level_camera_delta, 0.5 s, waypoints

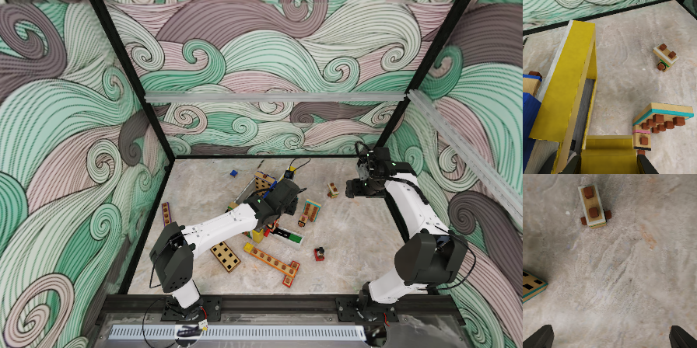R 377 684 476, 0 94 34, 100 0 0, 85. L 93 667 450, 35 63 69, 91 -7 -40, 39. Camera 876, -1 76 65, 100 1 0

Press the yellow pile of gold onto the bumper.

R500500500500500500501 L581602477492513511461
